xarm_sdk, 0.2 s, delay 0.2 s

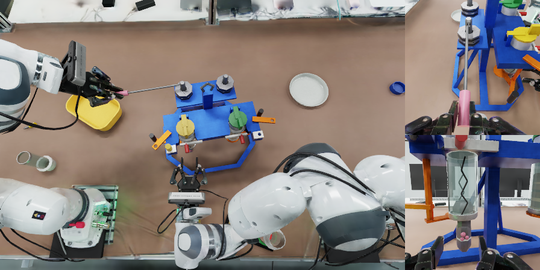R 165 97 129, 100 -1 -5, -1 -100 -1, 49. L 343 317 330, 12 -67 -74, -99 -17 0, 16. Camera -14 30 934, 33 2 -94, 0 -100 -2
right.set_servo_cartesian([165.1, 96.8, 128.7, -172.9, -87.1, -7.6])
right.set_gripper_position(496)
left.set_servo_cartesian([342.5, 317.0, 329.7, -179.6, -42.5, -80.5])
left.set_gripper_position(157)

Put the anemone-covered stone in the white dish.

right.set_servo_cartesian([204.5, 95.8, 129.4, -176.8, -86.9, -3.7])
right.set_gripper_position(501)
left.set_servo_cartesian([342.1, 320.5, 329.7, -179.4, -41.5, -81.6])
left.set_gripper_position(4)
